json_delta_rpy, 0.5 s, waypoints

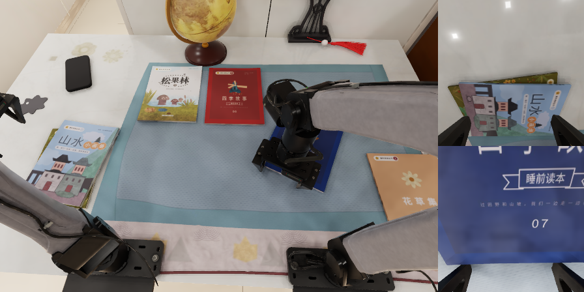R 197 -130 12, -5 2 -100, -44 -90 0, 92. L 228 506 105, 1 0 -100, 99 -11 1, 91. Camera -45 -5 545, 51 5 -86, 5 -100 -2

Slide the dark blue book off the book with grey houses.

{"right": {"position": {"x": 61.4, "y": -26.9, "z": 5.0}, "rotation": {"roll": -1.1, "pitch": -2.7, "yaw": 3.9}}, "left": {"position": {"x": 0.0, "y": 0.0, "z": 0.8}, "rotation": {"roll": 0.4, "pitch": 0.3, "yaw": 0.2}, "grip": 1.00}}
